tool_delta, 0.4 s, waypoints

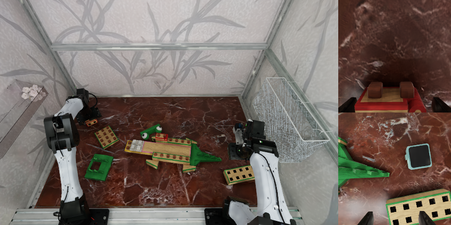R 289 705 361, 0 91 42, 100 0 0, 50. L -485 853 654, -14 96 23, 84 -1 54, 83. Camera 876, 0 77 64, 100 1 0

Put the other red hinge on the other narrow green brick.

R500500500500500500499 L495499507500498500460
